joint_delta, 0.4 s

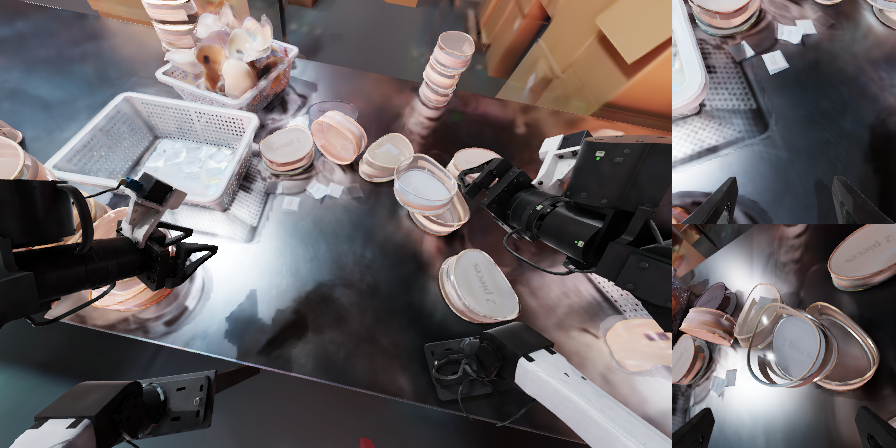R joints 7 44 45 -37 10 40, 269 -304 233, 81 -6 -59, -39 -81 -45, 95. L joints -6 53 38 -37 27 20, 243 206 162, 50 -52 -70, -63 -77 12, 66. Camera 59 10 530, 47 -12 -87, -12 -99 7

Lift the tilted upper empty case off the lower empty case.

R617470393658678677500 L431536383729575534499
